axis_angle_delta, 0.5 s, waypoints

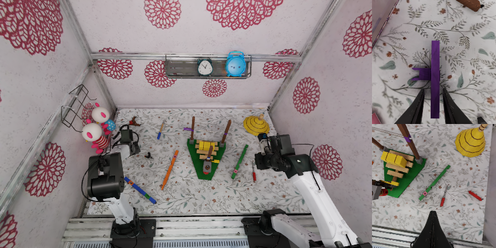R 248 -271 206, 49 7 -87, 15 -99 0, 0. L 401 390 22, 45 21 -87, 41 -91 -1, 35. Camera -93 83 909, 62 -3 -79, -2 -100 2

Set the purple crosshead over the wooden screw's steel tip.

right position: 0.0 0.0 0.0
left position: 0.5 -0.3 0.4; rotation: 0.00 -0.55 -0.83 1.8; gripper: 3.4
